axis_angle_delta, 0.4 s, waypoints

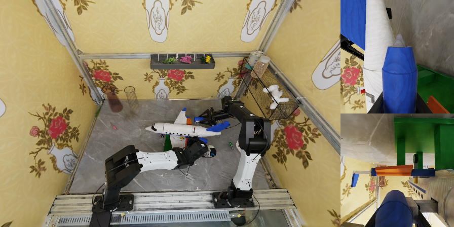R 418 -187 153, 12 87 -48, -99 14 -1, 43. L 275 -136 144, 80 -37 -48, -49 7 -87, 36. Camera -109 17 849, 64 -1 -77, -2 -100 0

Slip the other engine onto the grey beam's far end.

right position: 0.1 -0.1 0.0; rotation: -0.35 0.20 0.91 0.3; gripper: 2.9
left position: 0.0 0.0 0.0; rotation: -0.85 0.44 0.29 0.2; gripper: 2.2
